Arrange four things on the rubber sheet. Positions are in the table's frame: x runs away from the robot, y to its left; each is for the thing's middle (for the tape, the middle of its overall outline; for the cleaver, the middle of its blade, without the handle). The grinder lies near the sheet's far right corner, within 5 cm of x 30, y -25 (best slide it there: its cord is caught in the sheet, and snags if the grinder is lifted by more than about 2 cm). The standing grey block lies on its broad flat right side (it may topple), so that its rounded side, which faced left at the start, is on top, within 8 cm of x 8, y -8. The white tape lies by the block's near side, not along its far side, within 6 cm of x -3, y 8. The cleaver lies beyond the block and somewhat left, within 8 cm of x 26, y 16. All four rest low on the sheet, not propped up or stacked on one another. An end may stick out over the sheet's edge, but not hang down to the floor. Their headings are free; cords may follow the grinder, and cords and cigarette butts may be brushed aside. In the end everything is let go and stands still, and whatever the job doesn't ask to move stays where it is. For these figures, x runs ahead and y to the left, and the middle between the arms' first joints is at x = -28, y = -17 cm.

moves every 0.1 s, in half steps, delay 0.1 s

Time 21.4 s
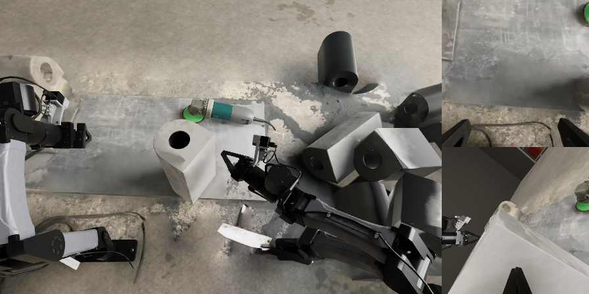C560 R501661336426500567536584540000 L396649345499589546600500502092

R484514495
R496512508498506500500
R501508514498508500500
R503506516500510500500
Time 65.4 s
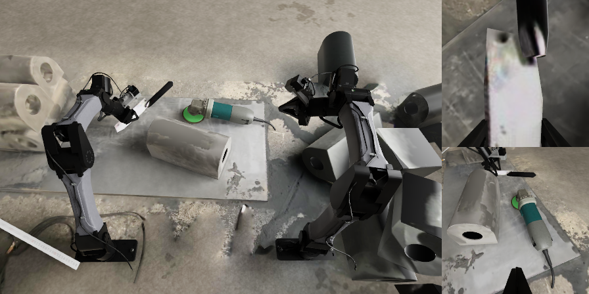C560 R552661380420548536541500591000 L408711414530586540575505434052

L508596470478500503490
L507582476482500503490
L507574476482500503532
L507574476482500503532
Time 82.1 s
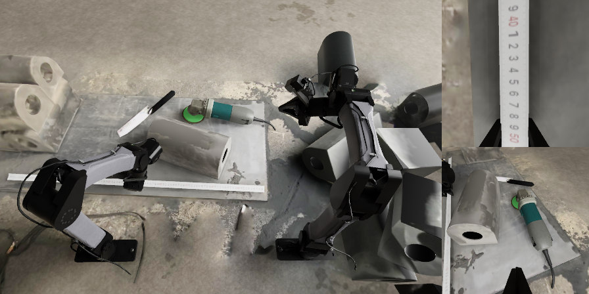C560 R552661380420548536541500591000 L418720337464593504507498600025

L507518488492498502515
L503518478488498503500
L503518478488498503500
L503518478486498503500
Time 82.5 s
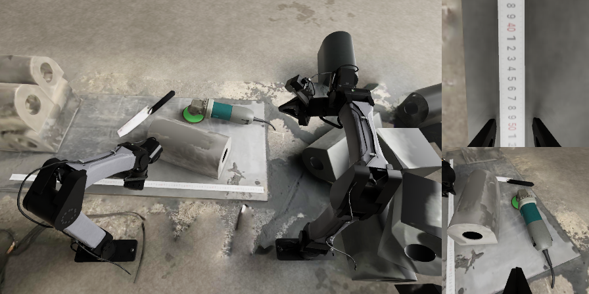C560 R552661380420548536541500591000 L419720338464593506507496600039

L503518478486498503500
L503518478488498501500
L503518478488496501500
L503518476488496501500
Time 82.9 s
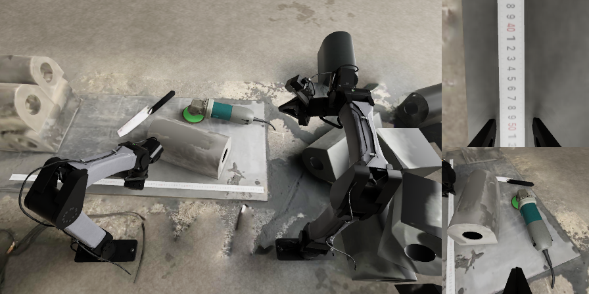C560 R552661380420548536541500591000 L419720338463593506507497600039

L503518478488496501500
L503518476490496501500
L503518476488498501500
L503518478490498501500
L503518478488496499500
L503518478488496499500
L503518476488498499500
L503518478490498501500
L503518478490498501500
L497504476488496499500
L491488474488496499500
L482458471488498499500
L472428466488498501500
L456394456486500503500
L443372449482504507500
L443382443479506509500
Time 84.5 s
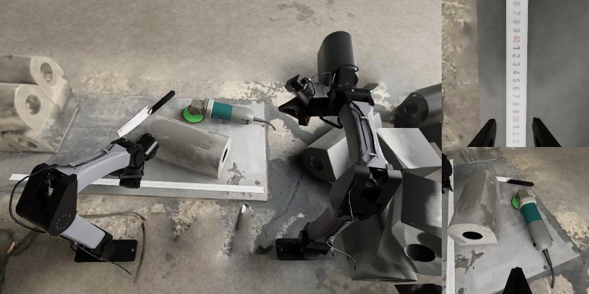C560 R552661380420548536541500591000 L417712337465594505505497600039

L447398443477506511500
L462426458483504509500
L473444479494500506500
L481462483496500504500
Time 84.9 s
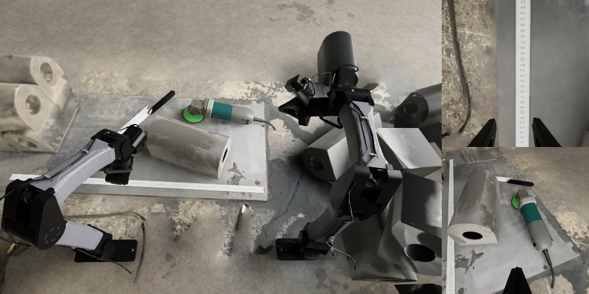C560 R552661380420548536541500591000 L412699334465594502506500600039

L483470483496500504500
L483474481496502506500
L485476481496502506500
L485476483496502506500
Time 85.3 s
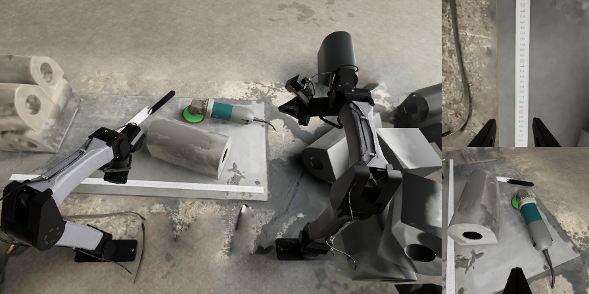C560 R552661380420548536541500591000 L412698334465594503505499600039

L485476483496502506500
L487478485496502504500
L487486487496500504500
L490494491
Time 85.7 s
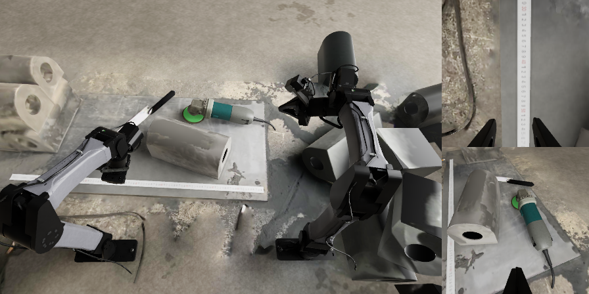C560 R552661380420548536541500591000 L411695333465594502506500600039

L494498496
hold
hold
hold
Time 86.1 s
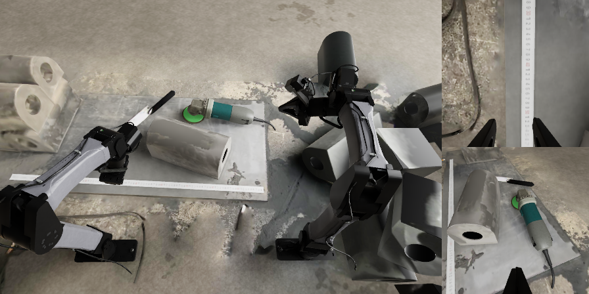C560 R552661380420548536541500591000 L410695332464593500506502600039

hold
hold
hold
hold
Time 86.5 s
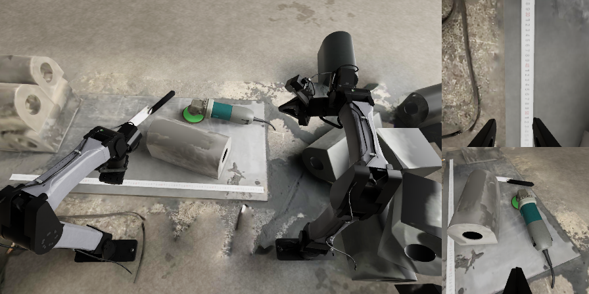C560 R552661380420548536541500591000 L410695332463593501506502600039

hold
hold
hold
hold
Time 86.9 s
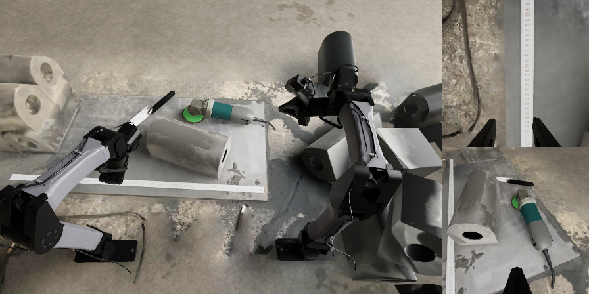C560 R552661380420548536541500591000 L410695332463593501506502600039

hold
hold
hold
hold
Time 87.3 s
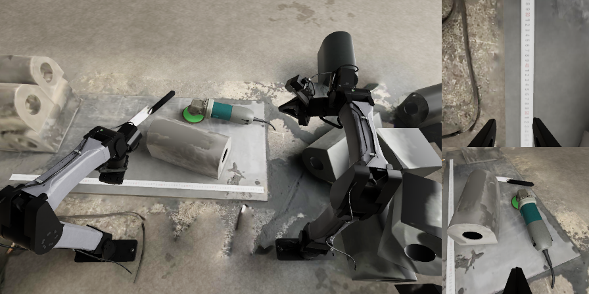C560 R552661380420548536541500591000 L410695332463593501506502600039

hold
hold
hold
hold
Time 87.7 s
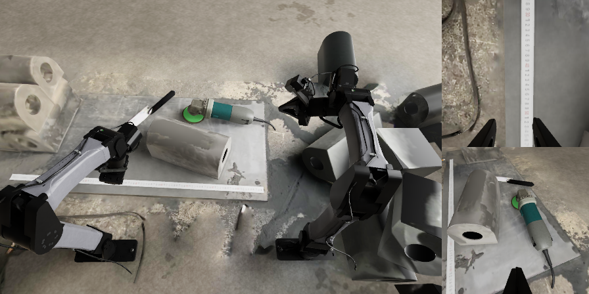C560 R552661380420548536541500591000 L410695332463593501506502600039

done
